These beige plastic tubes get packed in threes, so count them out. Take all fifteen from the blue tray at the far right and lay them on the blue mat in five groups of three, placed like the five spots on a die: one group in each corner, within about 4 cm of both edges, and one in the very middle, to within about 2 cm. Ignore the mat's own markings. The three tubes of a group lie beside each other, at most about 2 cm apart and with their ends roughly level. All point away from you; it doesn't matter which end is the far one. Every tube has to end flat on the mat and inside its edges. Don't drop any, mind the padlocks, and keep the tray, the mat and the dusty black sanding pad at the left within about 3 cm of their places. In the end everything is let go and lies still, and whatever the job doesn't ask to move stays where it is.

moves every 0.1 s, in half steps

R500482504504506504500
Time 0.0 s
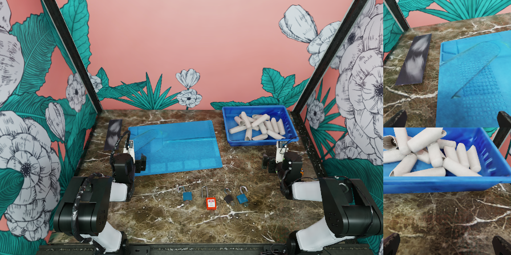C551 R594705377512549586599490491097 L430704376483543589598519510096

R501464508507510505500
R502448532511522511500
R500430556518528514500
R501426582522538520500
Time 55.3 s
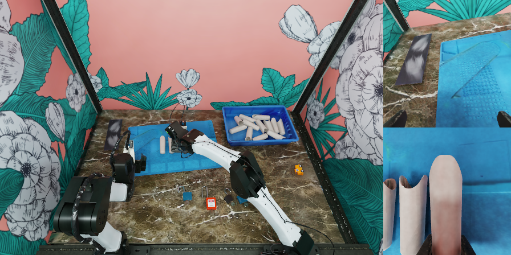C551 R485716395485585551599514506025 L430704376483543589598519510096

R506540497496500496490
R508544497495500494490
R506536499
R506528499
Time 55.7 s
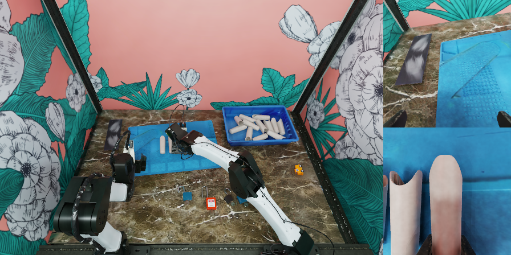C551 R485719395486586550599512506025 L430704376483543589598519510096

R504522500498500498514
R504518500498500498508
R504518500498500498505
R504518502
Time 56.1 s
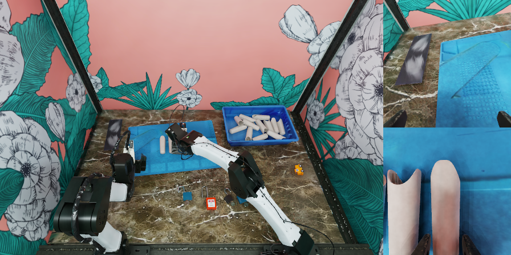C551 R485720395487586549599512506033 L430704376483543589598519510096

R504518502
R504518500
R504516502
R503484506502502504500
R501452512507502507500
R506410521509502509500
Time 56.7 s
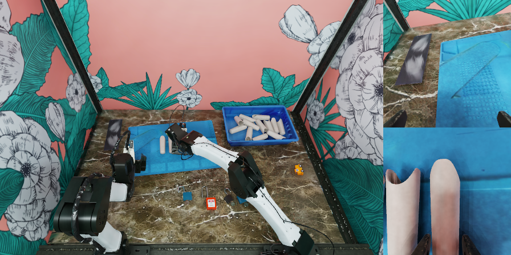C551 R485720395487586549599512506033 L430704376483543589598519510096

R512368531513500511500
R542348548515498504507
R577352558514496498507
R603386557509494491512
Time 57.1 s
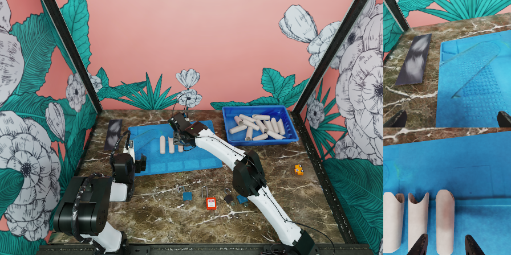C551 R489705401485583554599514506041 L430704376483543589598519510096

R608416550505494487508
R597438541503490488500
R561458519501488490500
R556462514501486492505
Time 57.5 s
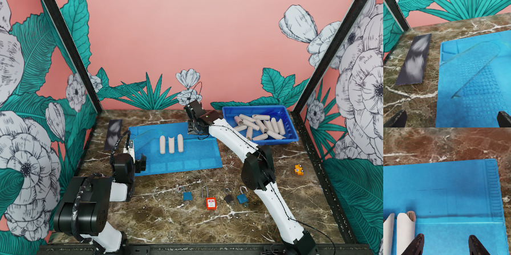C551 R505700410491583555600507505047 L430704376483543589598519510096

R558462515503486494505
R573456526505486493500
R558448530510490499500
R563444539512490501500
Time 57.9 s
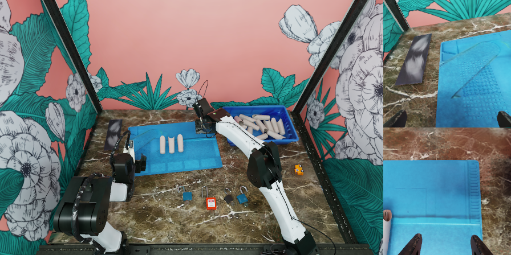C551 R515701413495584553600501508051 L430704376483543589598519510096

R562448535512490499500
R569452536512488497500
R547454527510488499500
R554454530510488499500
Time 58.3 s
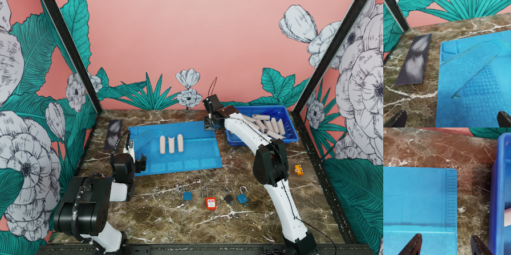C551 R525700417497584554599497511051 L430704376483543589598519510096

R560452533512488499500
R573454536512488497500
R556452528512490499500
R558452532512490499500
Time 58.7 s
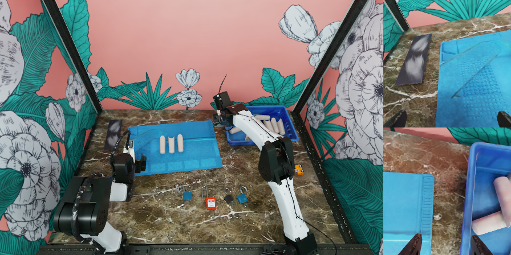C551 R536700422500583555599492512051 L430704376483543589598519510096

R558454532512488497500
R569456536512486497500
R549456527512488499500
R560462529510488499500
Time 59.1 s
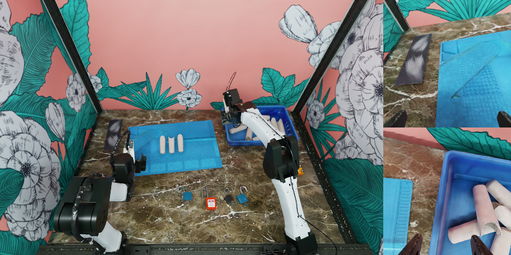C551 R546699427502582557598489514051 L430704376483543589598519510096

R560466529510488497500
R560466531510488497500
R541466525510488499500
R535478524508490499500
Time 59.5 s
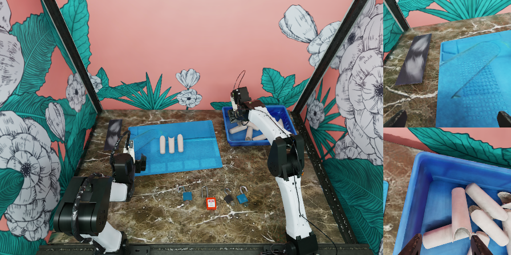C551 R556699430503582557598485516051 L430704376483543589598519510096

R525488521506490499500
R520494520504490502500
R514502519504492502500
R514510517502492502500
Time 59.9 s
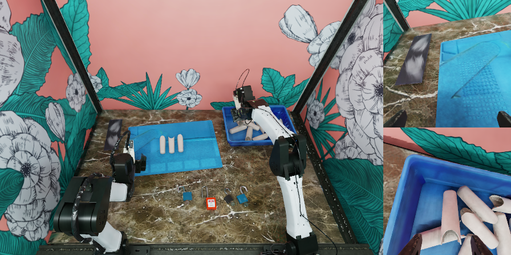C551 R559698432503581558597483518051 L430704376483543589598519510096

R512518515500494502500
R507524511498494502500
R503526510498494502500
R503524510498494502500
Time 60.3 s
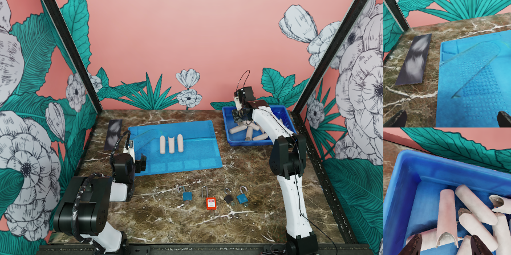C551 R561701432504582557597483518051 L430704376483543589598519510096

R503522508
R503516510
R503512510
R503512508
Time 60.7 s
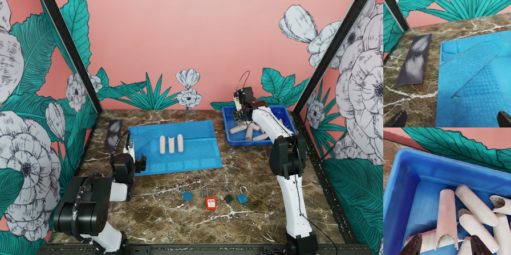C551 R561701432504582557597482519051 L430704376483543589598519510096

R501512506
R501512506
R501512506
R500514504
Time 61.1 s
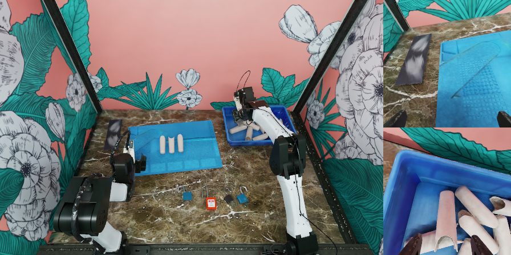C551 R561702433503582557597483519051 L430704376483543589598519510096

R500512502
R500510502
R500510502
R500510502
R500510502
R502510502
R502510502
R500510502
R500510502
R500510502
R500510502
R500510502
R502510502
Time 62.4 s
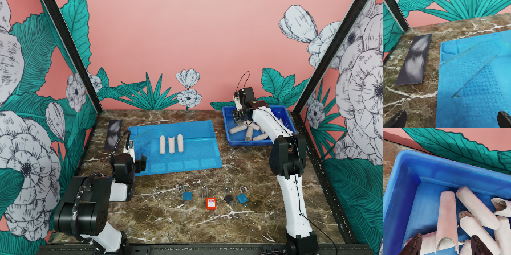C551 R561702433502582557597484520051 L430704376483543589598519510096

R502510500
R502506500
R500506498
R500508496
R500506496
R504522496494500499500
R505536493492498497500
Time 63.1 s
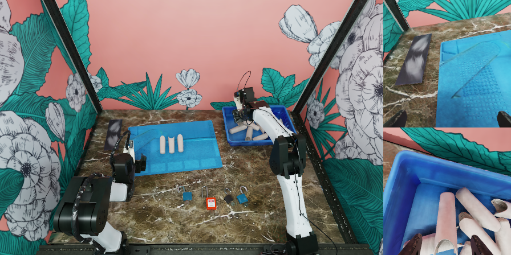C551 R561703434502582557597484520051 L430704376483543589598519510096

R509552491487498495500
R513558488485498494500
R513548488487498495500
R511536489490500497500
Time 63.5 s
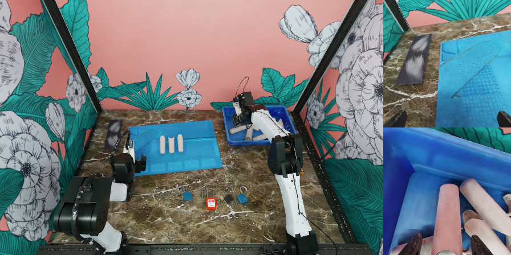C551 R563712433503585552596483522051 L430704376483543589598519510096

R507522491492500499500
R505520491494500499500
R503524490492500499500
R503524490492500499500
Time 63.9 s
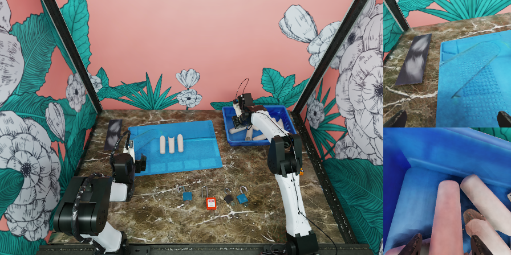C551 R563715432503586551596483522051 L430704376483543589598519510096

R503520490494500499500
R503512492
R503508492494500499460
R503508492494500499460
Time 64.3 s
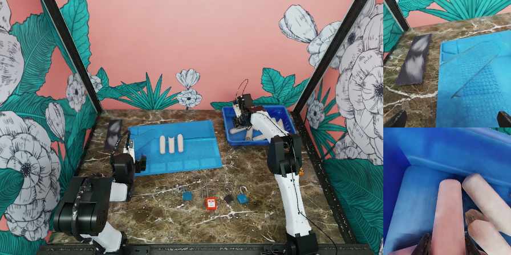C551 R563716433503586551596483522031 L430704376483543589598519510096

R503508492494500499476
R503508490494500499480
R503508490494500499481
R503508490496500498481
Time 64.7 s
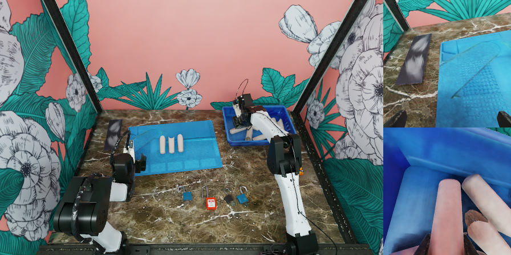C551 R563716433503586551596483522029 L430704376483543589598519510096

R503476494500500500490
R502442498506500501490
R500398500512500503490
R498354504519502506490
R498356504519500506490
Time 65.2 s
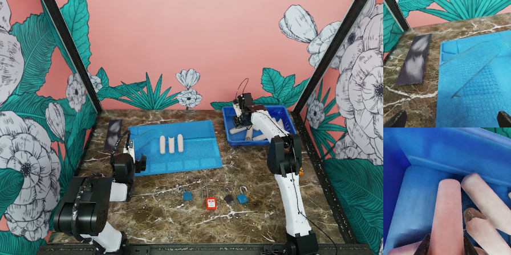C551 R563713432503586551596483522029 L430704376483543589598519510096

R470332503525502511490
R472362499521502510490
R451360494523504511490
R426388486522506514490
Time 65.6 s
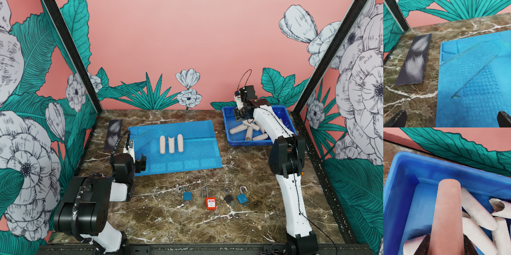C551 R560701434501583556597485521029 L430704376483543589598519510096

R405404481524506515490
R395414480526506517490
R428424486524508513490
R437432495526510513490
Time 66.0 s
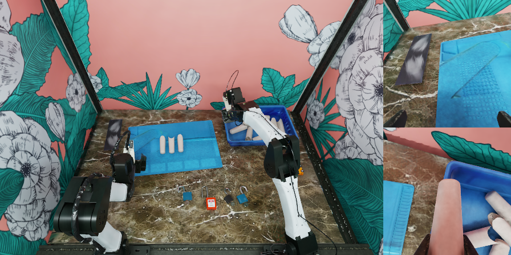C551 R544699429496580559597489522029 L430704376483543589598519510096

R437436497528512515490
R427440494530512517490
R439432497528510515490
R427428498530510517490
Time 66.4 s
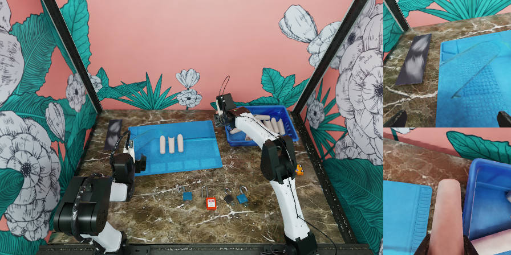C551 R535702427494578562598492519029 L430704376483543589598519510096

R425426498532512518490
R423436497534512518490
R439436497530510517490
R435434497530510519490
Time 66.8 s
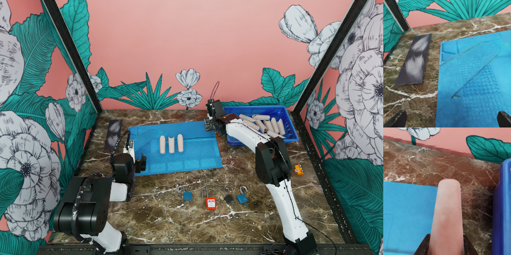C551 R523705425492573567598494518029 L430704376483543589598519510096

R432432500533512520490
R423440499533514520490
R437446497528512517490
R433460494526510517490
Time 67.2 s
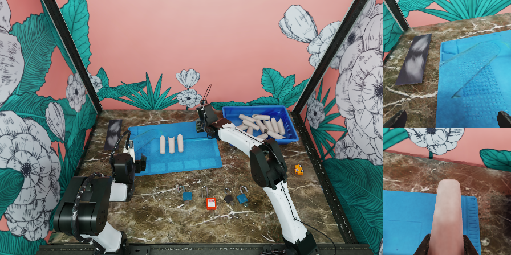C551 R512702423489566575599499516029 L430704376483543589598519510096

R435482493522512516490
R437498493520512514490
R449504496515512510490
R459512497511510509490
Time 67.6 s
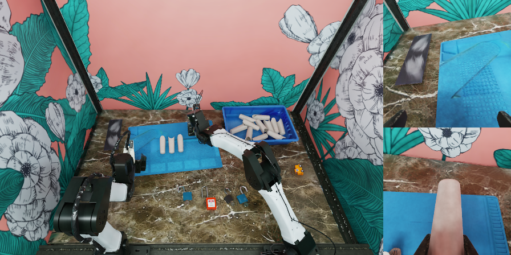C551 R503705421488562577599502514029 L430704376483543589598519510096

R472502501511510507490
R477492507513510509490
R477486509513510509490
R477484507513508509490
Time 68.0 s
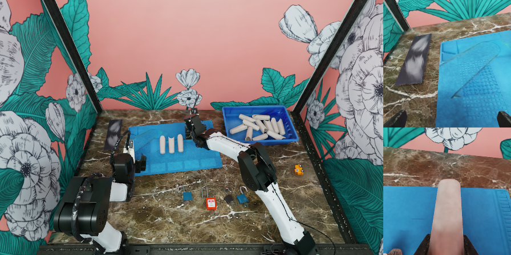C551 R500710420489562578599502512029 L430704376483543589598519510096

R481484506511506507490
R487484506509506505490
R491486505509506505490
R491488505509506505490
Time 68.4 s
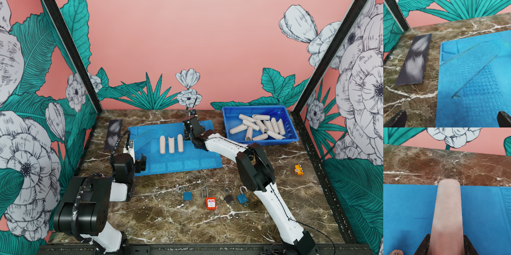C551 R499712420490562578599502512029 L430704376483543589598519510096

R490492503509506505490
R490490503506506503490
R492488503506506503490
R492482503508506503490
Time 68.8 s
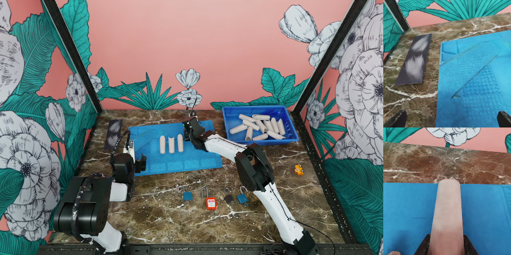C551 R499714420490562578599502511029 L430704376483543589598519510096

R492478503509506505490
R492476503509504505490
R490476503509504505490
R490476503509504505490
R490476503509504505490
R492476503509504505490
R492476503509504505490
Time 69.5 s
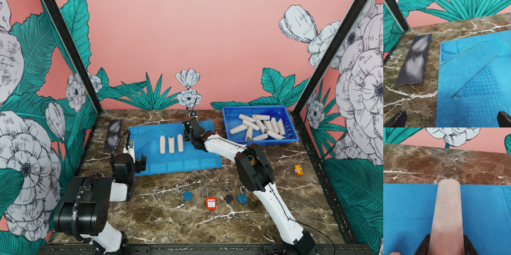C551 R499713420490561578599502511029 L430704376483543589598519510096

R492478501506504503490
R494480501506504503490
R496482500504504504490
R496482500504504504490
R496482502504504504490
R496482502504504504490
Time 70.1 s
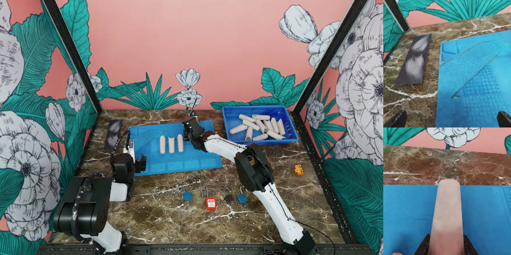C551 R499713420490561579599502511029 L430704376483543589598519510096

R496482502506504501490
R496482500506504501490
R496482500504504502490
R494482501504502504490
R494482501504502504490
R496482502504502504490
R494482501504502504490
R494482501504502504490
R494482501504502504490
R494504503504502500490
R492524503504500498490
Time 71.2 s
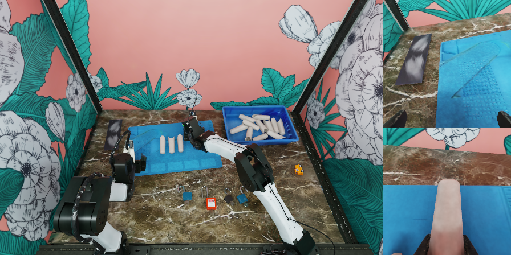C551 R499713420490561579599502510029 L430704376483543589598519510096

R494534503
R496538500502500496490
R498530500500500496490
R500522498
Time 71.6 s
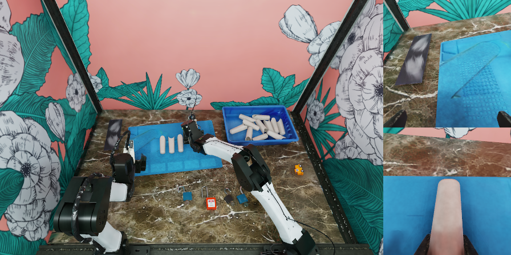C551 R499720420491562578599501510029 L430704376483543589598519510096

R500518498500500496490
R500518498
R500516498
R500512500
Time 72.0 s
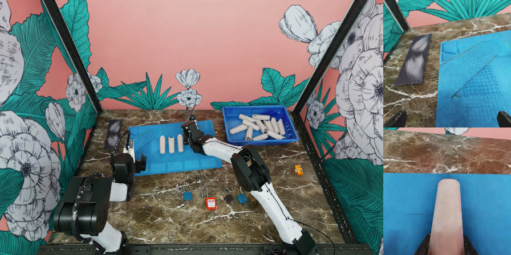C551 R499721420491562578599501510029 L430704376483543589598519510096

R500512498500500496514
R500512498500500496508
R500512498500500496506
R502512498
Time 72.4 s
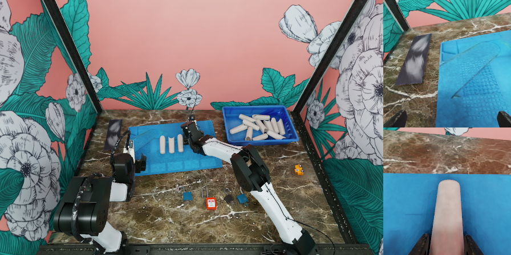C551 R499721420492562578599501510037 L430704376483543589598519510096

R502512498
R502512498
R502512498
R500480504504500500500
R497446508508500503500
R508404513508504503500
R518362518508506503500
R546354519504512500500
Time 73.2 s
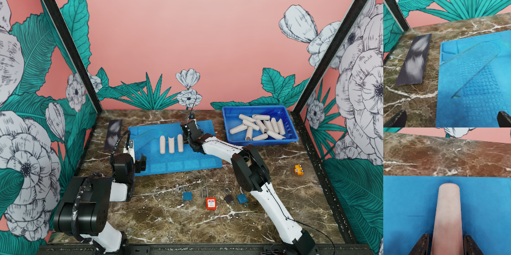C551 R499718420492563578599500510037 L430704376483543589598519510096

R570354514504514496500
R594370511499518492500
R582398509499516492500
R585420502497516490507
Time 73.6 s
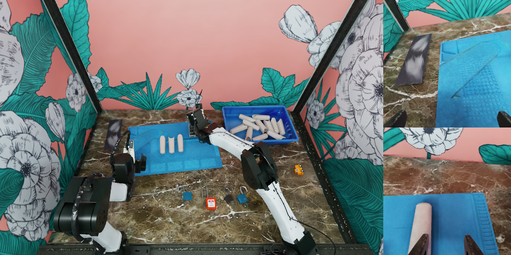C551 R509706423500564577600497503038 L430704376483543589598519510096

R586430496497514488507
R596424493495514489500
R576422491499512490500
R584424494499514490500
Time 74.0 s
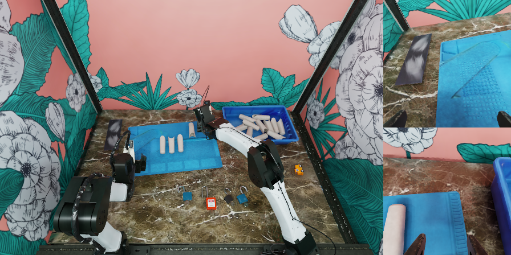C551 R520702423507566574600492497043 L430704376483543589598519510096

R592432494497514488500
R601440488494514487500
R587444488497512488500
R589442488497514488500
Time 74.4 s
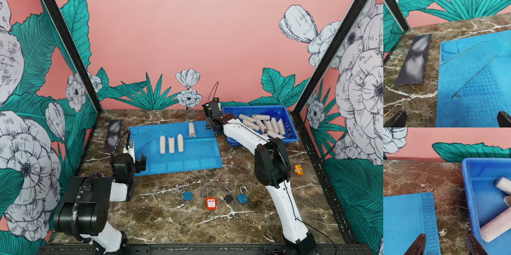C551 R532699424515569571599487491043 L430704376483543589598519510096

R591440488496514486500
R601442486494516485500
R581444485497512488500
R591448486497512488500
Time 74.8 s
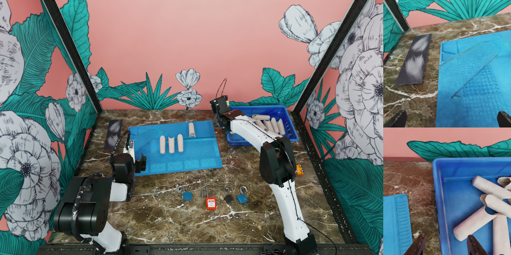C551 R543697424523570568597482486043 L430704376483543589598519510096

R595454483496514486500
R605458482496514484500
R585456484499512488500
R581472483496512486500
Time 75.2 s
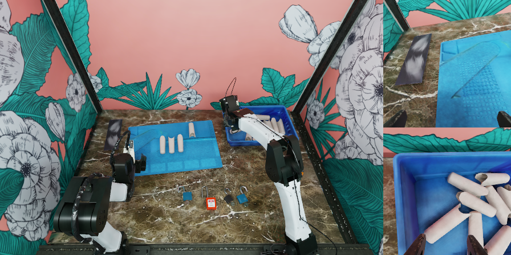C551 R556698424531571563595476480043 L430704376483543589598519510096

R577486483496514486500
R578498479494514485500
R560490481497512488500
R549492486497510490500
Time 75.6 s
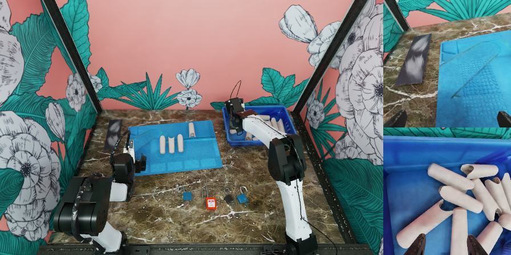C551 R564702422538572558593470477043 L430704376483543589598519510096

R537496490495508491500
R531506486493506491500
R528514485491506491500
R529520487491506491500
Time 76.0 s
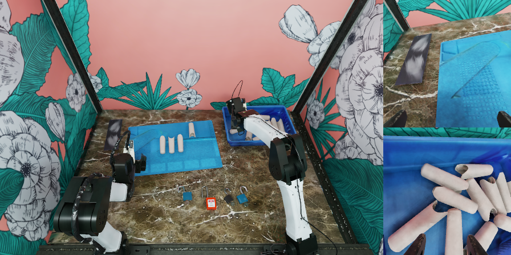C551 R566702422539572558592469475043 L430704376483543589598519510096

R526524485489506491500
R526528485489506491500
R524528485489504491500
R525524487489504493500
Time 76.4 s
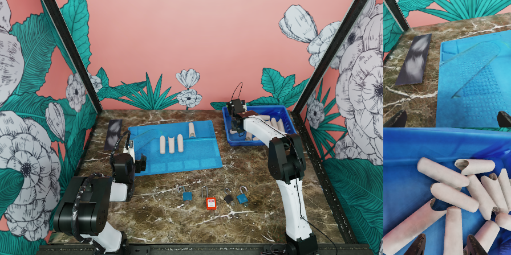C551 R567705422541573555591467476043 L430704376483543589598519510096

R525522487491504493500
R522518485491504493500
R520514486491504493500
R519512486493502493500
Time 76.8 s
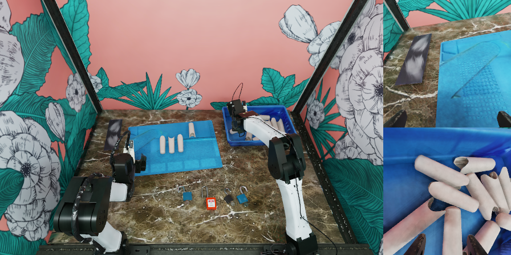C551 R568707422541573554591467475043 L430704376483543589598519510096

R517512486493502495500
R519512486493502495500
R517510488493504495500
R517510488493504495500
R517508488493502495500
R517508488493502495500
R517506488493502495500
R517508488493504495500
R517508488493502495500
R517506488493502495500
R517506488493502495500
R517506488493504495500
R517508488493504495500
R517506488493504495500
R517506488495502494500
R517506490495502494500
R517506490495502494500
R517504490495504494500
R517506490495504494500
R517506490495504494500
R517506490495502494500
R517506490495502494500
R524516485491504493500
R534526480487506491500
R547550474481508490500
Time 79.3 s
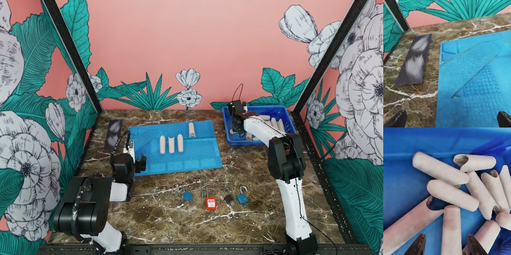C551 R569708421542574553591466476043 L430704376483543589598519510096

R557572469473510489500
R553570468475508489500
R541558471479506490500
R528534477485504492500
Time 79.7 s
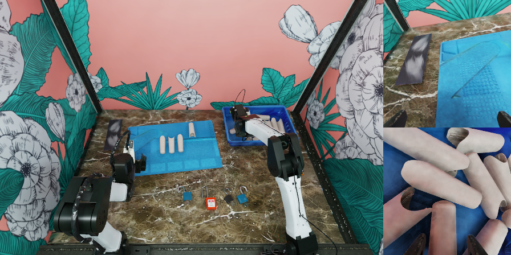C551 R575717419546577545589462475043 L430704376483543589598519510096

R522524477487502493500
R520528478487502491495
R520530478485502492495
R520530478485502492489
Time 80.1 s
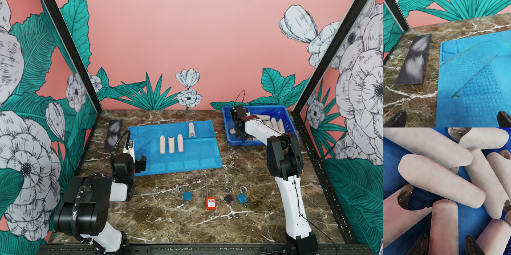C551 R576719419546577544589461476037 L430704376483543589598519510096

R518524478487502493492
R518520478487502493500
R518520478487502493500
R518520478487502493478
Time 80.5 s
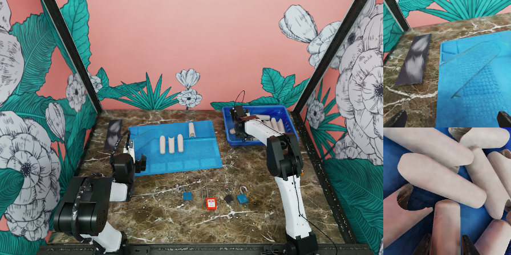C551 R576719419546577544589461476030 L430704376483543589598519510096

R518520478487502493478
R518520478487502493481
R518520478487502493482
R518518480489502493482
